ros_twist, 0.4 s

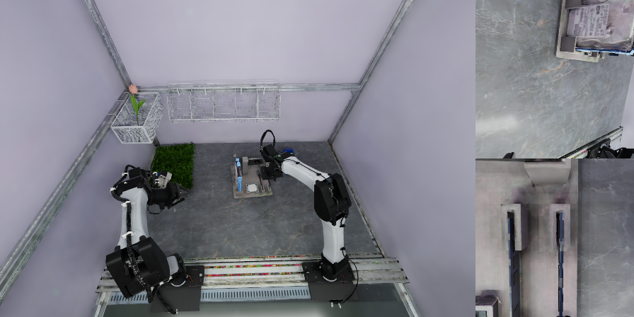R 436 -108 71, 34 3 -94, 8 -100 0, 3. L 260 282 203, 36 -65 -67, 19 -65 74, 51. Camera -110 73 889, 63 -2 -77, -3 -100 0

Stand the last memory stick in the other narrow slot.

right_twist: {linear: {x: -0.001, y: -0.002, z: -0.001}, angular: {x: 0.00, y: 0.00, z: 0.00}}
right_gripper: {position: 0.000}
left_twist: {linear: {x: 0.000, y: 0.001, z: 0.000}, angular: {x: 0.01, y: 0.00, z: 0.00}}
left_gripper: {position: 0.052}
